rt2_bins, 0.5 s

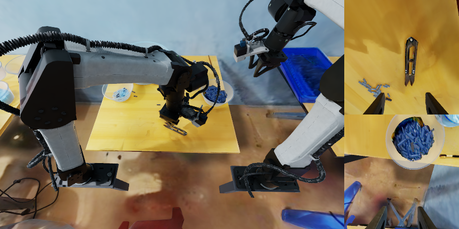R 337 -286 191, -1 13 -99, 99 11 0, 41. L 201 0 71, 1 0 -100, -90 44 -1, 53. Camera -79 0 551, 52 2 -85, 2 -100 -1

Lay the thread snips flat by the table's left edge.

0 128 128 128 128 128 128 142 124 126 114 128 128 128 110
